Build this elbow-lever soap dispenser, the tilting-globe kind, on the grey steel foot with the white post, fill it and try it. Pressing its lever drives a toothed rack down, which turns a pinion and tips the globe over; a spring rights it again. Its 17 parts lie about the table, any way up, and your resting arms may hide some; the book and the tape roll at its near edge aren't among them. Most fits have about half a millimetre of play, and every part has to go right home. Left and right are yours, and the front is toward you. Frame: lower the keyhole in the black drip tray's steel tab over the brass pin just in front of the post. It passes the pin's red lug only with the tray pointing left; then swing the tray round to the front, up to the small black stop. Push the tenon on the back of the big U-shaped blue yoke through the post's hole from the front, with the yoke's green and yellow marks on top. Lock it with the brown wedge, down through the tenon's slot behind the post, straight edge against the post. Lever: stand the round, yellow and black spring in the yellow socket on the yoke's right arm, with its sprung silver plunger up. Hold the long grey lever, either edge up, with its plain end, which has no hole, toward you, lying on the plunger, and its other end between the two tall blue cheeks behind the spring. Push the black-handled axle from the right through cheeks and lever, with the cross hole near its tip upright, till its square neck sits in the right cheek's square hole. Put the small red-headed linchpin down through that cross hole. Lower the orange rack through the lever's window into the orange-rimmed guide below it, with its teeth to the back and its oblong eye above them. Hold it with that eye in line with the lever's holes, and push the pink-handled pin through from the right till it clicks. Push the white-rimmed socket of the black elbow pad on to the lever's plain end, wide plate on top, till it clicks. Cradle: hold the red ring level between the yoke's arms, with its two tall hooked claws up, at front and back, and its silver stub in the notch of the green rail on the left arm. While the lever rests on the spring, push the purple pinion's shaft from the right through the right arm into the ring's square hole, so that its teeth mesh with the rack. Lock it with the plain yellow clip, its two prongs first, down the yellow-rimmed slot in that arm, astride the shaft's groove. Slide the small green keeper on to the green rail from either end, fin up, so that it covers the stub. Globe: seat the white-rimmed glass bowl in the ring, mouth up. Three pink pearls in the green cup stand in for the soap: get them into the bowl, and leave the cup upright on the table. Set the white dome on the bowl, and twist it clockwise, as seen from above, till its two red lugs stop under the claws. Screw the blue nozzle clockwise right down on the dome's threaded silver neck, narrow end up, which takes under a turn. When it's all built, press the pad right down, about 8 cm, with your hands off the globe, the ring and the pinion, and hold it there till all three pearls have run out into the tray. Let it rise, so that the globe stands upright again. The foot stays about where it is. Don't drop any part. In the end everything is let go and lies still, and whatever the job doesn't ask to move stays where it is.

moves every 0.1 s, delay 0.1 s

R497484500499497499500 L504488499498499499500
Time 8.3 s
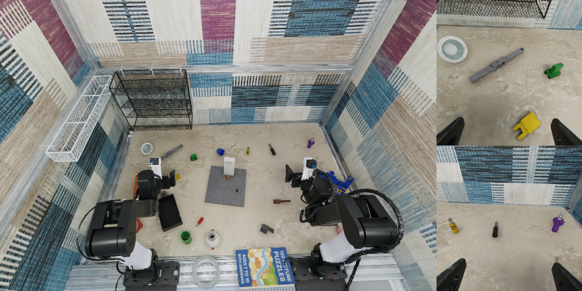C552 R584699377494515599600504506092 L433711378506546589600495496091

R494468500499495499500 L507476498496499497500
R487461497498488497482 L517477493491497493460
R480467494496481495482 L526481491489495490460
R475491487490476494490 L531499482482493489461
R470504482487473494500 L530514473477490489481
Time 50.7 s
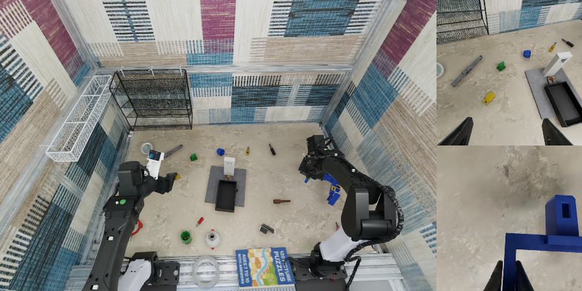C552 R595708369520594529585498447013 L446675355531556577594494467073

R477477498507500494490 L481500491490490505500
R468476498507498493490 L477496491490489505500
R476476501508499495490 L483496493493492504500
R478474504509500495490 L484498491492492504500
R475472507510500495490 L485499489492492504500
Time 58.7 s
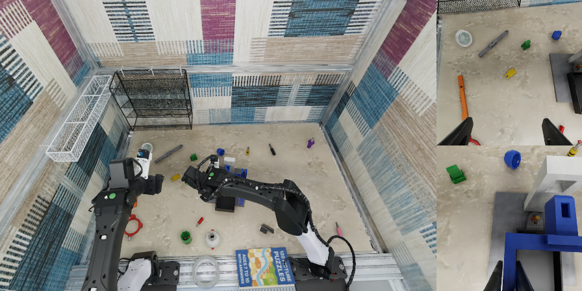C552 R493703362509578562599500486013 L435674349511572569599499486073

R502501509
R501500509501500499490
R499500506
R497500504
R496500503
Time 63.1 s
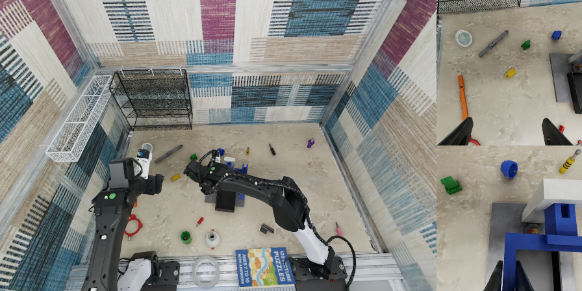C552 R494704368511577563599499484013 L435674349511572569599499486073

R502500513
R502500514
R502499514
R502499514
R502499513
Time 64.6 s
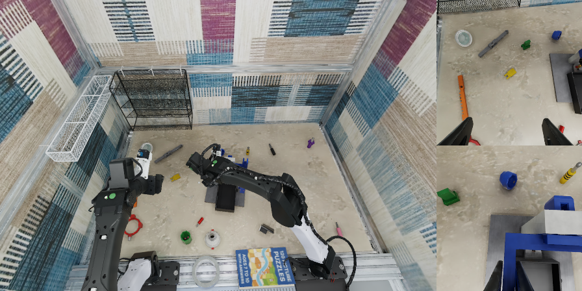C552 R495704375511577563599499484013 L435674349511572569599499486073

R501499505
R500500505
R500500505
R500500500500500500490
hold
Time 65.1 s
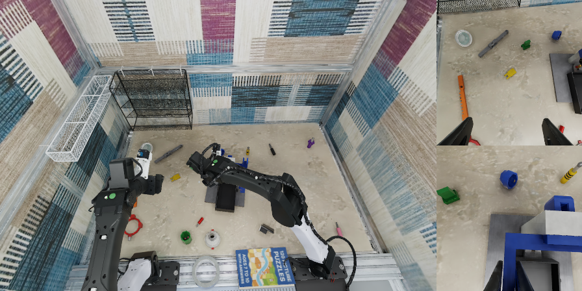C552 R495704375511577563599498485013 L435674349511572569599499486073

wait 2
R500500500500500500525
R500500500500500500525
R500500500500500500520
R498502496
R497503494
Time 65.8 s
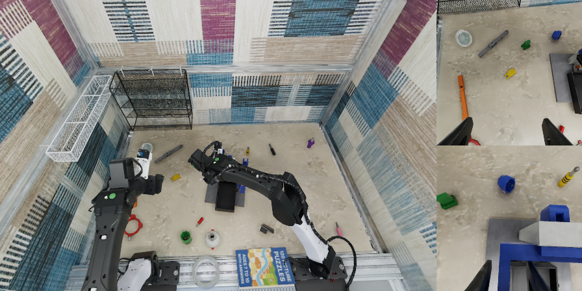C552 R497703377511577563599499484036 L435674349511572569599499486073

R497503493
R497503494
R498503495
R499496491
R500489486
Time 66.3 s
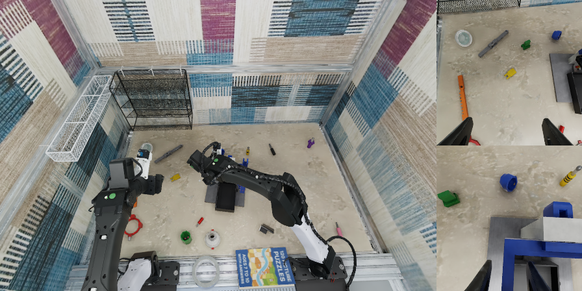C552 R495703376510577563599499485036 L435674349511572569599499486073

R500482482
R500474481
R500467482
R502463483501502502500
R518461487499500499500
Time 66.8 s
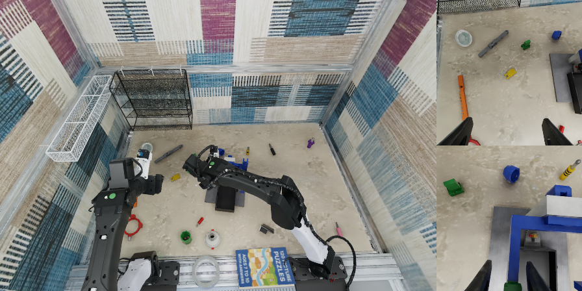C552 R493700370511578562599496487037 L435674349511572569599499486073

R533460490497497496500
R535464495497497496500
R540468494495494494500
R543474494493492493500
R542481491491491492500
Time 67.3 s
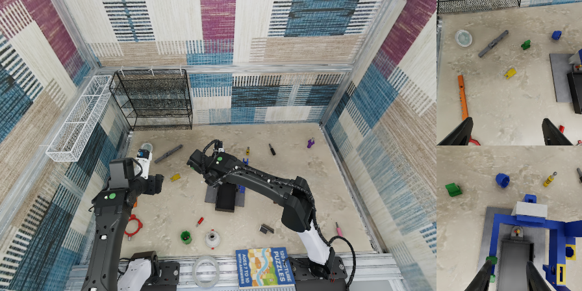C552 R503689367513578561599490492037 L435674349511572569599499486073

R543480488490489492500
R543480486489488492500
R544483485488487492500
R545486484487485491500
R547489483486483491500
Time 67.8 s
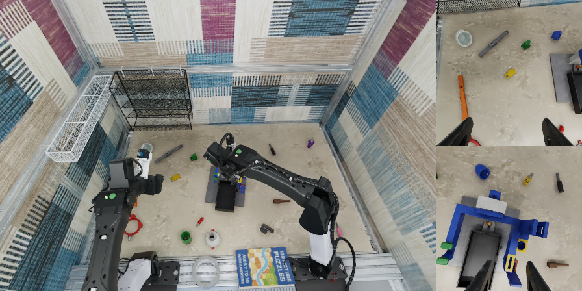C552 R517683365516582555598479503037 L435674349511572569599499486073

R537493484487485493500
R536495484486483493500
R537497483485481492500
R541501479483479491500
R543500478483477492500
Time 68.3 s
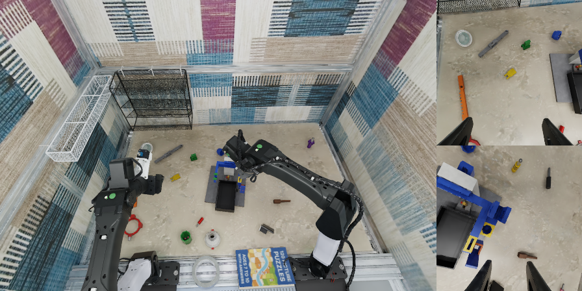C552 R532681362517587547592469523037 L435674349511572569599499486073

R540501477483476494500
R537503476482475495500
R533505476482474496500
R531506475482473497500
R529507474482473498500
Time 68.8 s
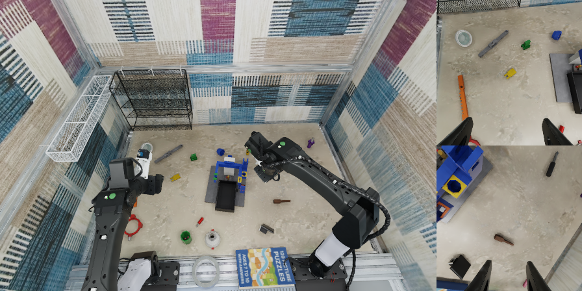C552 R548682357517592535580467550037 L435674349511572569599499486073

R527507473483472500500
R524508472483472501500
R522510472484472502500
R519511473484471504500
R517512473485471505500
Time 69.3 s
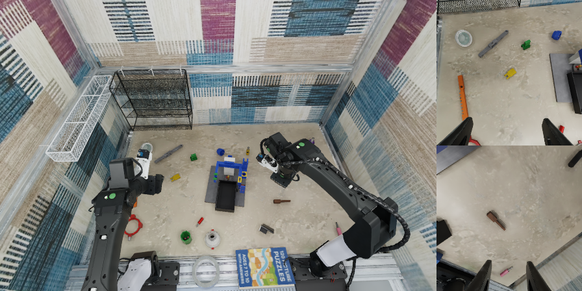C552 R561685351512597521558476578037 L435674349511572569599499486073

R514514475486471507500
R511515477487470508500
R508519481489470509500
R506521485490470511500
R502529493491470512500
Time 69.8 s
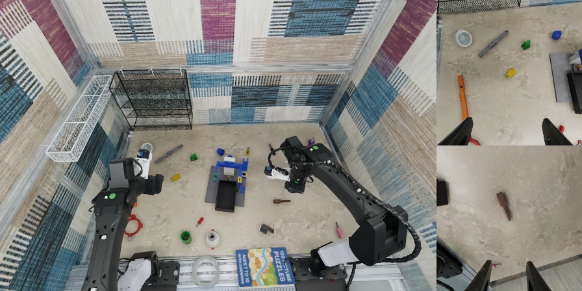C552 R568691346505599510534489593037 L435674349511572569599499486073

R500534501493471513500
R495527502495477512500
R493529503496481511500
R492527502497484511500
R493528500496486510500
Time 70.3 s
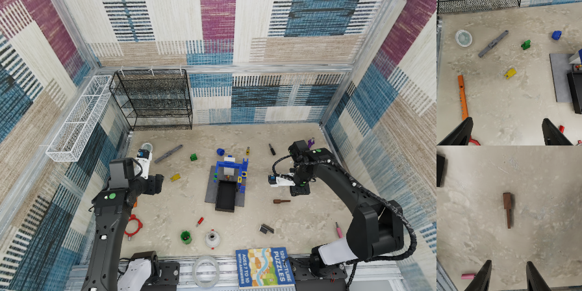C552 R571702347496600505509496600037 L435674349511572569599499486073

R494525500496488510500
R494518499497491509500
R493515496497494508500
R492513494497496507500
R492514492496498506500
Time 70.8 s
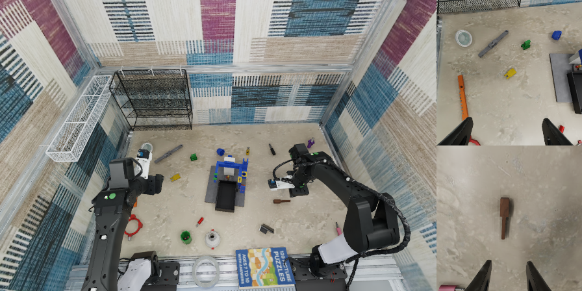C552 R571710349491600504497496600037 L435674349511572569599499486073

R492514491495499506500
R493514491495499506500
R493513490495499506500
R493512490495499506500
R493509490495499506500
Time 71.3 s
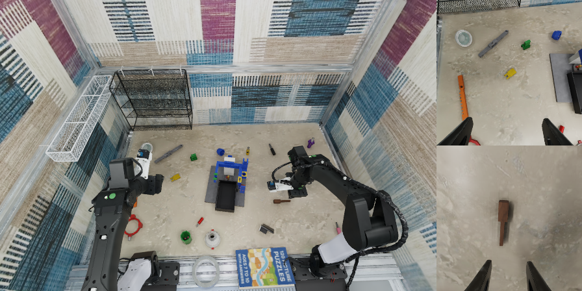C552 R571714350491600504497496600037 L435674349511572569599499486073

R494507490495500506500
R494505489495500506500
R494505489495500506500
R494504488494499505500
R494504488494500505500
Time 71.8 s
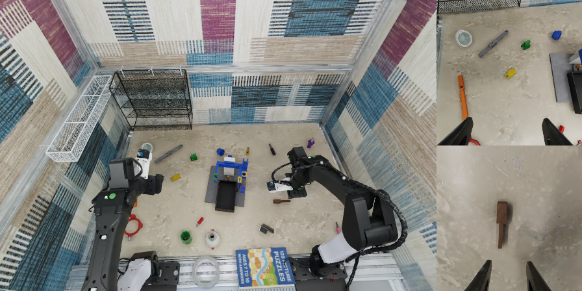C552 R571714350490599505496495600037 L435674349511572569599499486073

R494503489495500505500
R496503490496500503500
R498502493497500502500
R500500497
hold
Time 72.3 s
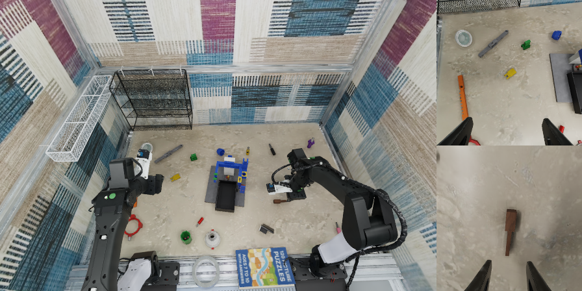C552 R569715347486599500496499600037 L435674349511572569599499486073

hold
hold
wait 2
R505500500498500507500
R510501498495500514500
R513501497494500520500
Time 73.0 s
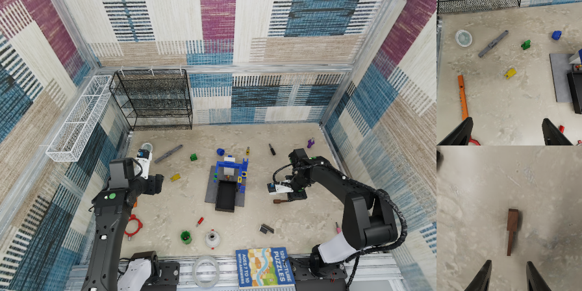C552 R571716347481598498498502600037 L435674349511572569599499486073

R509499497495498523500
R504494499499497526500
R502490501502498527500
R500490504505500527500
R498491505507501527500
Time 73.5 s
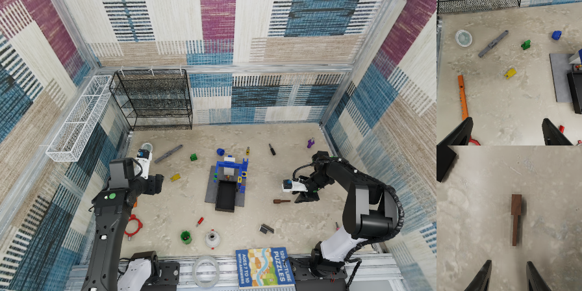C552 R578717346457590495502506600037 L435674349511572569599499486073

R492495504507500520500
R487499502505499514500
R485502500503498508500
R486504501502498506500
R487506502502499504500
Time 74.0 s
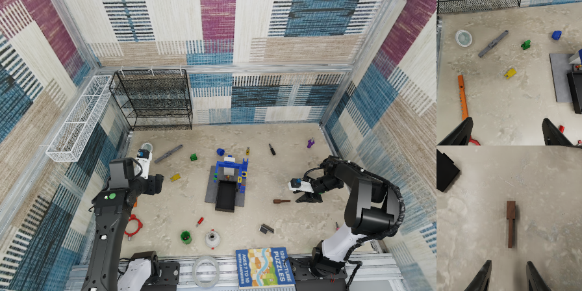C552 R578716347441581501503501600037 L435674349511572569599499486073

R488507501501499504500
R490506501501500503500
R492503502
R493501501
R494500501
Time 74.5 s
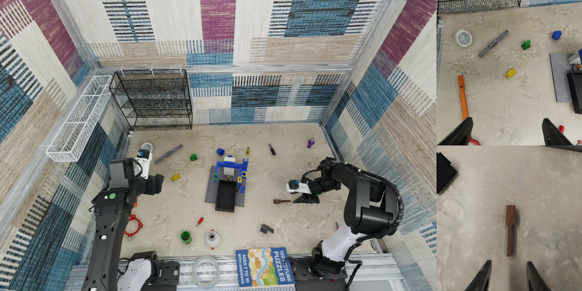C552 R576718347440580502502499600037 L435674349511572569599499486073

R494500500
R494500500
R495500499
R496500499
hold
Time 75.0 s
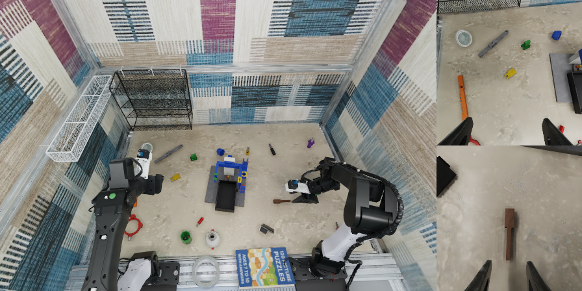C552 R575718347439579502502499600037 L435674349511572569599499486073

hold
hold
hold
R494507500
R489512501
R487515501
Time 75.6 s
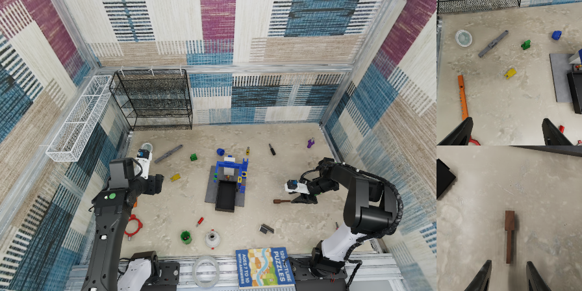C552 R574719347439579501502500600037 L435674349511572569599499486073

R491511503
R497506505
R500502505
R498505504
R496507502
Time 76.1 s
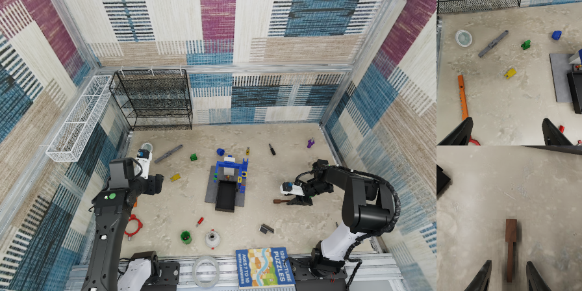C552 R571723347439579501502500600037 L435674349511572569599499486073

R495509502
R497506502
R497506503
R496506503
R495508503
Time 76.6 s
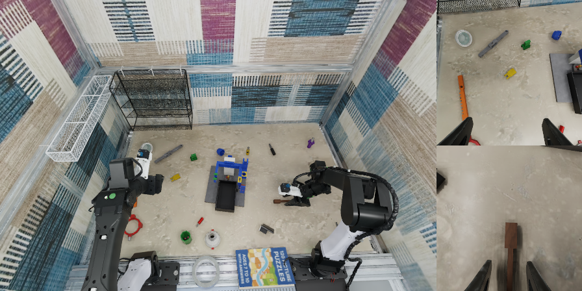C552 R569725347439579501502500600037 L435674349511572569599499486073

R495508503
R498505503
R499502503
R500500503
R500500502
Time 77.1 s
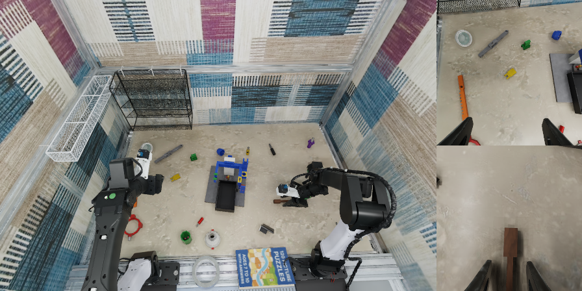C552 R567727347439579501502500600037 L435674349511572569599499486073

hold
hold
R500500501500499500464
R500500501500499500464
R500500501500499500485
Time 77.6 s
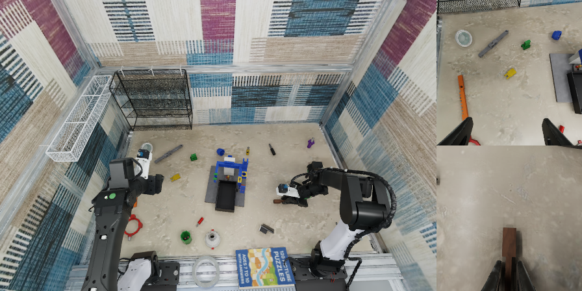C552 R567727347439579502502500600011 L435674349511572569599499486073

hold
hold
hold
hold
hold
hold
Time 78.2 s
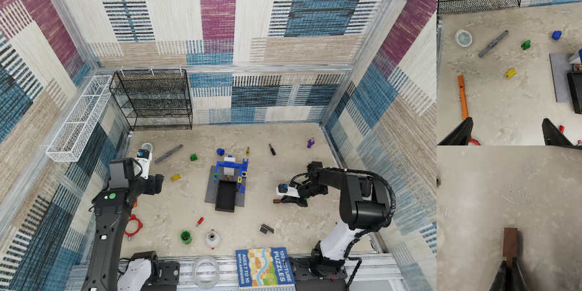C552 R567727347438579501502500600005 L435674349511572569599499486073

hold
hold
R501492500
R501485501
R501477500
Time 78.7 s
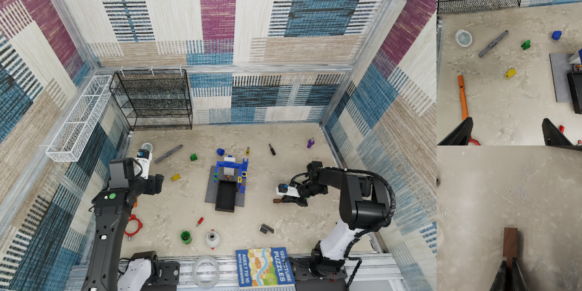C552 R567727348438579501502500600005 L435674349511572569599499486073

R500472499
R497464493502499495496
R493458488503498491496
R494464487502498491496
R495466483503499487496
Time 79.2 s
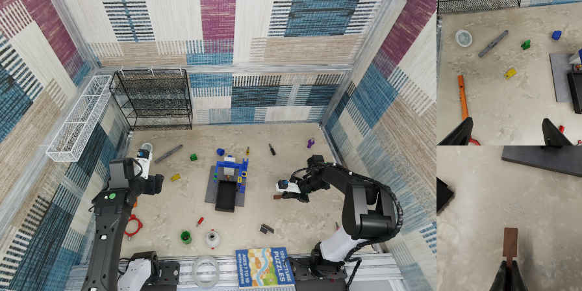C552 R565715347441581502498496600005 L435674349511572569599499486073

R496469479504500484496
R497474480504501484496
R498477485508503483496
R500484490511505482496
R496488497515506482496
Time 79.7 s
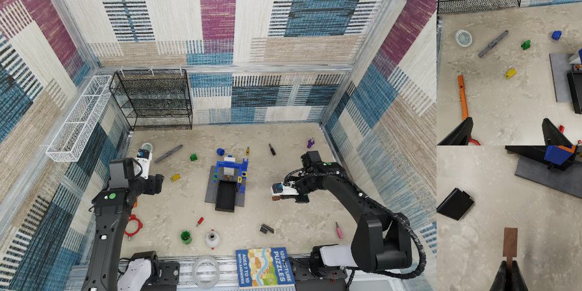C552 R560703341454588506490488599005 L435674349511572569599499486073

R496491503519507482496
R494493513522510485496
R492492521526512488496
R488487526529514494496
R485482530531515498496
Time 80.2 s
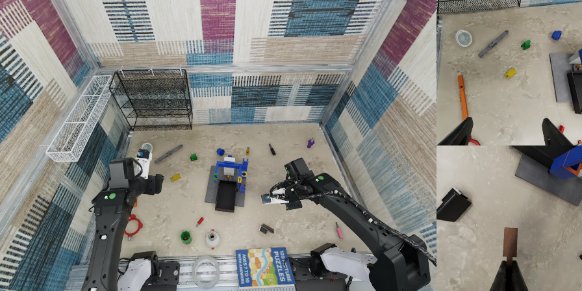C552 R552700338471592527484468593005 L435674349511572569599499486073

R481477531532516503496
R477472531532516507496
R475469528532517512496
R473464527532517516496
R472461524530518520496
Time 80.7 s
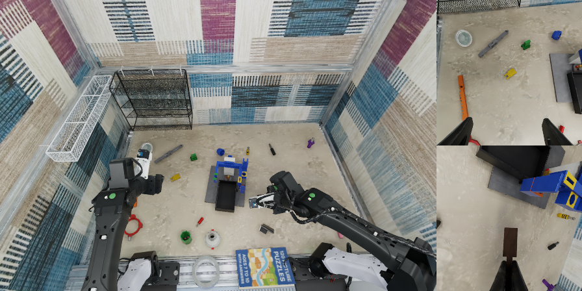C552 R542697340472580553491443581005 L435674349511572569599499486073

R471458522529517524496
R471456519527517527496
R471455515526517530496
R471454512524517532496
R471454509522516535496
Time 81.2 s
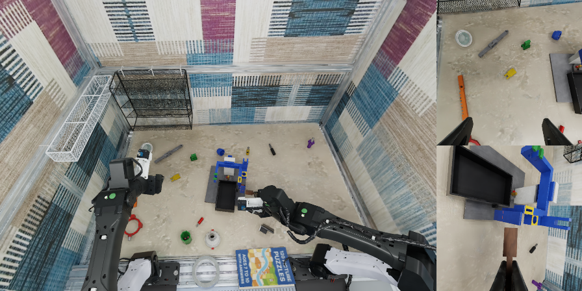C552 R531692340464562570506427568005 L435674349511572569599499486073

R472457507519516536496
R473461504517516537496
R473465500515515539496
R474467498513515541496
R475473496511515543496
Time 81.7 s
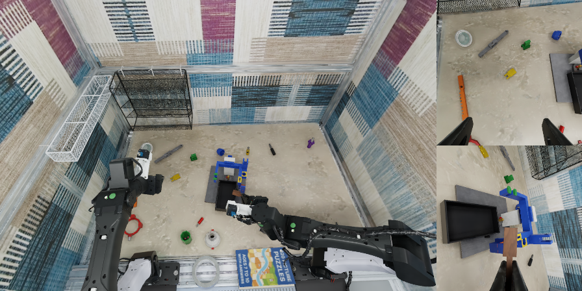C552 R516689335455539581532423555005 L435674349511572569599499486073

R475478494509514544496
R480485491507514546496
R484488488505513547496
R493485488503513547496
R500481489502512547496
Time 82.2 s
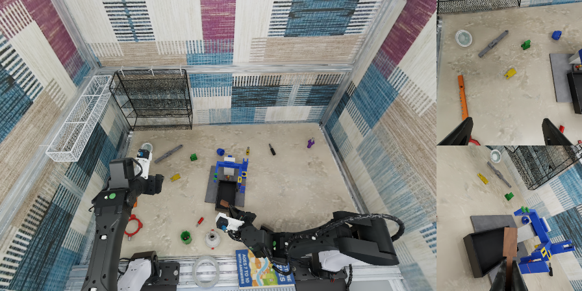C552 R506698328451524584552431550005 L435674349511572569599499486073

R506471496501512541496
R509467503501511533496
R510465507501509527496
R510471507500508521496
R510477506500507517496 L514499501496499494500
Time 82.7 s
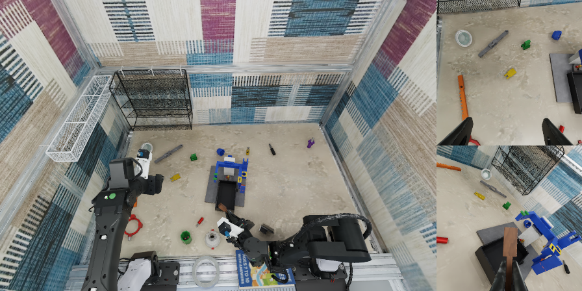C552 R504697325451510586570446546005 L435674349511572569599499486073

R510481505500507515496 L529499501493498487500
R509482504500505513496 L541498500489496482460
R506485503500503511496 L543494498487493479460
R503488502500502508496 L542493495485491480477
R500491501500501505496 L542494493483489480500
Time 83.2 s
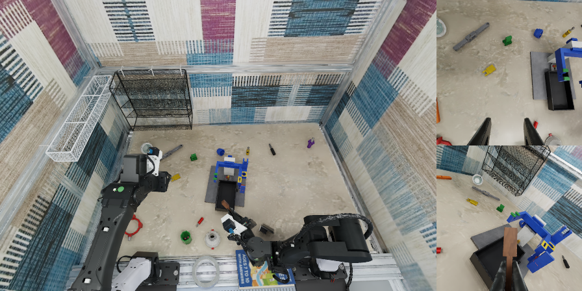C552 R507693326455505589578454542005 L451674349525576560597478487032

R499496501 L528497493486491486500
R499498500 L527498491485490487500
L530498488483490487500
L526497490486492490500
R498501500 L529498488485492490500
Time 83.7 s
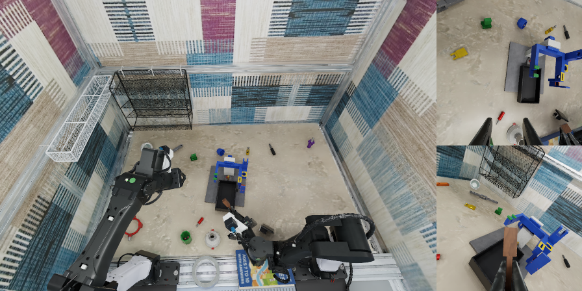C552 R507692326456504589580456541005 L464673346534580550592462498031

R498501500 L531499484483490490500
R498501500 L527499486485492492500
R498501500 L528499484483491493500
R498501500 L528500482482489494500
R498501499 L525499483484491495500
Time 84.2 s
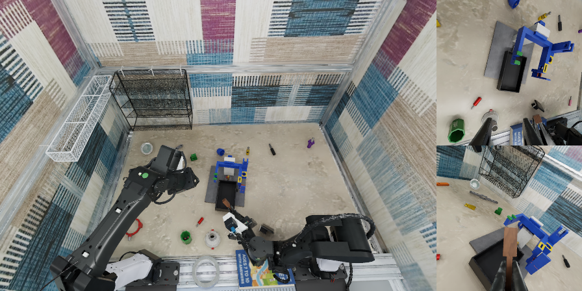C552 R507692326456504589580456542005 L476673341540583538587453511031

R498501499 L527501479483490496500
L527502477481489496500
L525502478482490497500
L523504479483490498500
L519505480484490500500
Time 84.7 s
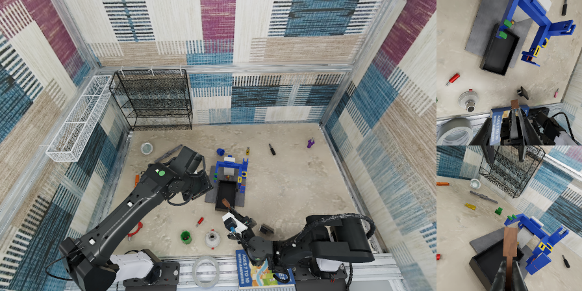C552 R507692326455504589579456542005 L489673334543586525583451527031

L518505481486492500500
L514504484488492501500
L508503488490493501500
L505505492493495501500
L503507495495497502500
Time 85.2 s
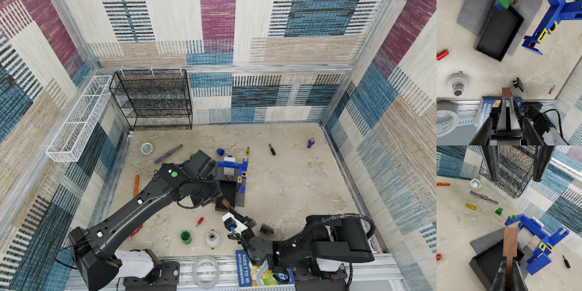C552 R507692326455504589579456542005 L496675328543588517579453539031

L503509497496498502500
L504511497497499502500
L504513498497499502500
L504515497496499503500
L502514497496499503500
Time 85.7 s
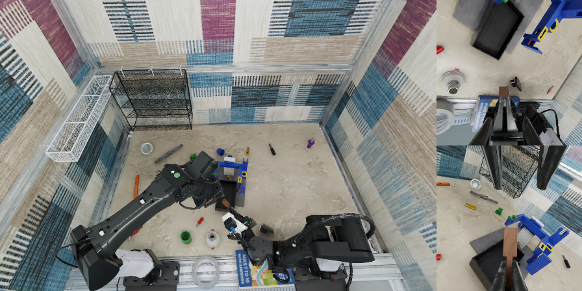C552 R507692326455504589579456542005 L498676328544588517578453541031

L501512497497499503500
L499510497497499503500
L498509497497500503500
L498508497497500503500
L498508497497500503500
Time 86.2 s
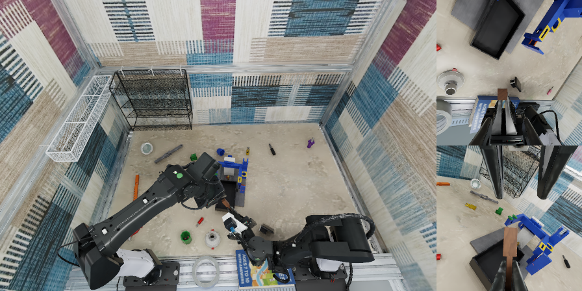C552 R507692326455504589579456542005 L499677328544588516578453542031

L497508497497500503500
L497506497498500503500
L497504496
L498502497
L498501498
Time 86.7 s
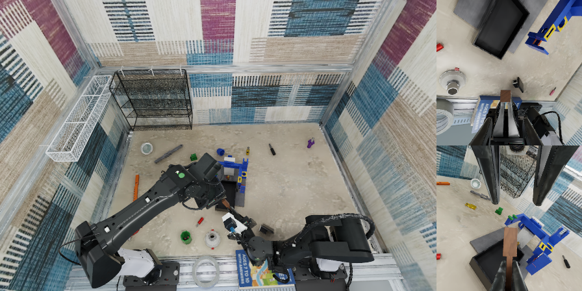C552 R507692326455504589579455542005 L499679327542589514579456543031

hold
hold
hold
hold
hold
L504508502501500500513
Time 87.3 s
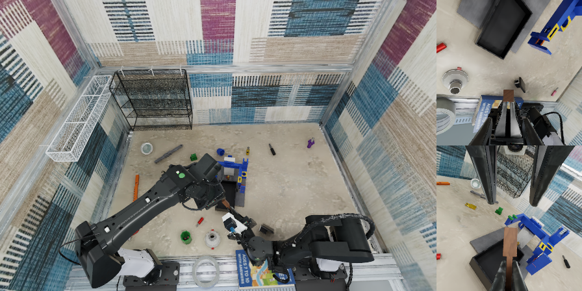C552 R507692326455504589579455542005 L499680327541590514579457543031

L507514503501500499513
L510518504501499499507
L510512506
L509503507503499497500
L507498507503499497500
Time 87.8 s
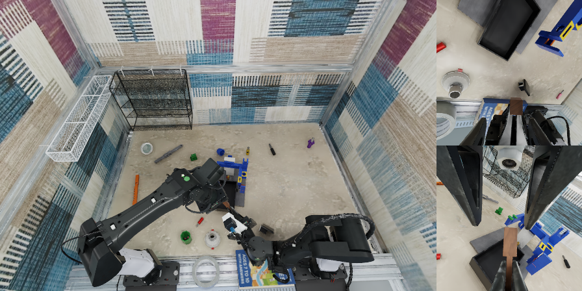C552 R507692326455504589579455542005 L500685326540591513580459544044

L507501506503500498500
L507505505
L508507505
L506505505
L507504505
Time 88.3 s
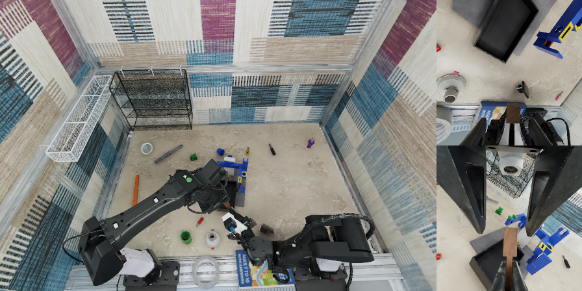C552 R507692326455504589579455542005 L501687327540591514580458543044

L507504505502499498500
L507506505
L507506505
L506503505
L505501505
